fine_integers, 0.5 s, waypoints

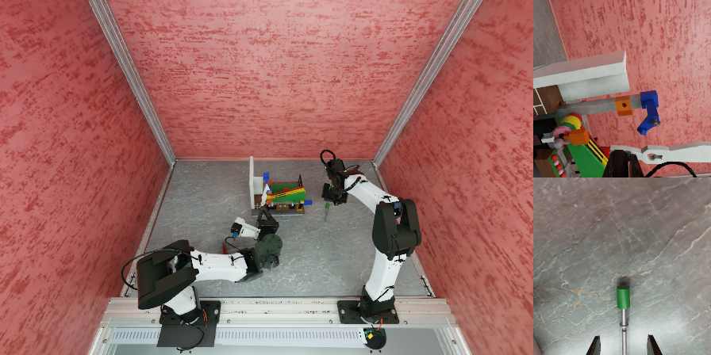R 427 -245 86, 31 -10 -95, -30 -96 0, 34. L 279 59 227, 99 11 -2, 4 -22 97, 11. Camera -126 56 892, 64 -1 -77, 0 -100 1
42743,-24487,8620,30149,-4562,5002,3365,27948,5855,22734,13433,11986,14421,1087

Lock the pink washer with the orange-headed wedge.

42753,-24489,8615,30142,-4562,5020,3444,30109,4092,24008,11849,12090,12613,0
